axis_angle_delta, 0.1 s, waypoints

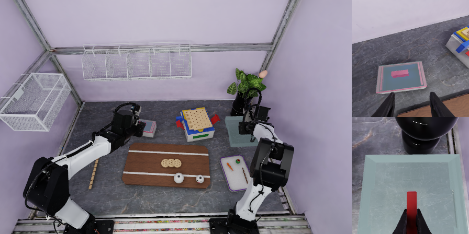R 461 -442 80, 61 -3 -79, 0 -100 4, 12. L 438 114 164, 78 -25 -57, -32 -95 -3, 46. Camera -118 -63 881, 64 -1 -77, -2 -100 -1

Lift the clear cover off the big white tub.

right position: -0.4 0.8 -2.9; rotation: 0.77 0.58 0.26 3.7; gripper: 0.0
left position: -0.1 0.1 0.0; rotation: -0.06 -0.23 0.97 0.3; gripper: 4.6
